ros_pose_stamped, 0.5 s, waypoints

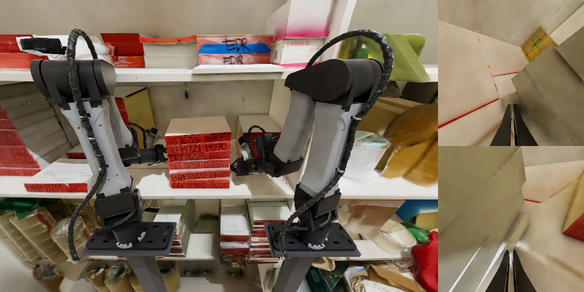R 281 -51 29, 59 62 -51, 54 -78 -32, 8. L 326 202 59, 64 -67 -37, -40 -71 58, 6. Camera -249 2 430, 87 0 -49, 1 -100 0
right_pose: {position: {x: 0.2808, y: -0.0511, z: 0.0290}, orientation: {x: -0.850, y: -0.185, z: -0.407, w: 0.279}}
right_gripper: {position: 0.0077}
left_pose: {position: {x: 0.3264, y: 0.2024, z: 0.0589}, orientation: {x: 0.826, y: -0.055, z: 0.413, w: 0.379}}
left_gripper: {position: 0.0060}

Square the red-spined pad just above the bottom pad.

right_pose: {position: {x: 0.2876, y: -0.0483, z: 0.0271}, orientation: {x: -0.851, y: -0.182, z: -0.409, w: 0.277}}
right_gripper: {position: 0.0084}
left_pose: {position: {x: 0.3333, y: 0.1987, z: 0.0599}, orientation: {x: 0.826, y: -0.058, z: 0.420, w: 0.370}}
left_gripper: {position: 0.0072}
